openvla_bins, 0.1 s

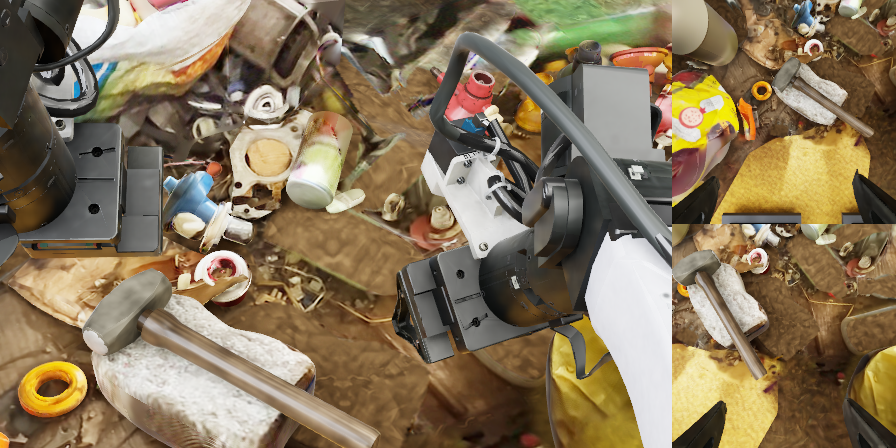R 86 59 655, -33 24 91, 89 -24 39, 82. L -169 5 543, -8 30 95, 100 -1 9, 92. Camera 735, 6 -73 -69

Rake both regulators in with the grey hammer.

124 132 131 127 124 125 214 128 128 128 128 128 128 255
